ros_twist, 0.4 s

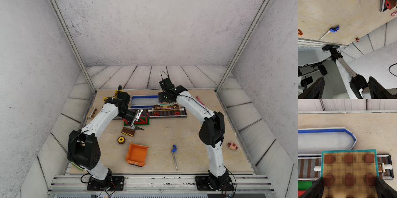R 487 -62 189, 60 2 -80, 3 -100 0, 77. L 264 79 223, -13 -83 -55, 82 -40 41, 72. Camera -125 54 880, 66 1 -75, 0 -100 -1

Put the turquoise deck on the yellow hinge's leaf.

right_twist: {linear: {x: 0.000, y: 0.000, z: -0.006}, angular: {x: 0.00, y: 0.00, z: 0.00}}
right_gripper: {position: 0.035}
left_twist: {linear: {x: 0.000, y: 0.000, z: 0.000}, angular: {x: 0.00, y: 0.00, z: 0.00}}
left_gripper: {position: 0.073}
